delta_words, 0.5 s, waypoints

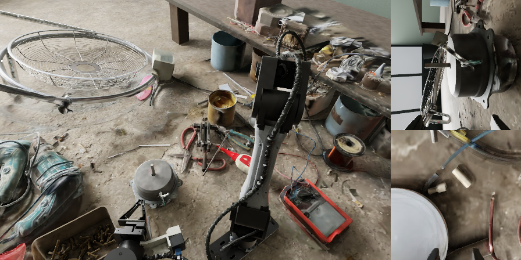R 268 651 598, 28 96 -3, 28 -11 -96, 30. L -130 593 259, 8 20 98, 5 98 -21, 63. Camera 702, 0 74 67, 100 0 0

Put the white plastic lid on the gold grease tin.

R right 2 down 20 away 7 tipaway 1 ccw 1 tipleft 1 close 1 L tipaway 0 close 1
